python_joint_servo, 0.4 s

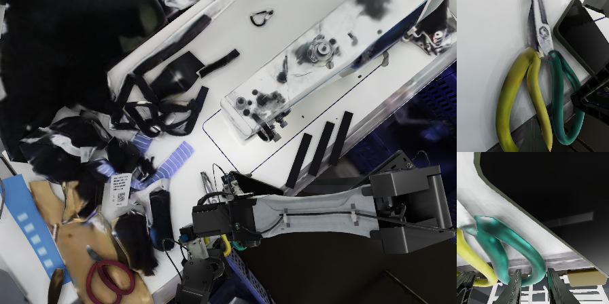R joints 61 115 74 -50 -15 76, 134 22 21, -23 13 -96, -27 -96 -6, 29. L joints -51 66 13 -1 8 -35, 140 102 19, 26 -54 -80, -37 -82 43, 0. Camera 236 -8 773, 9 -7 -99, -61 -80 0
right.servo_j([1.067, 2.000, 1.297, -0.870, -0.264, 1.332])
right.gripper.move(0.029)
left.servo_j([-0.886, 1.147, 0.228, -0.021, 0.137, -0.618])
left.gripper.move(0.000)

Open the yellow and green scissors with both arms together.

right.servo_j([1.072, 2.010, 1.297, -0.876, -0.261, 1.339])
right.gripper.move(0.028)
left.servo_j([-0.883, 1.145, 0.223, -0.020, 0.143, -0.613])
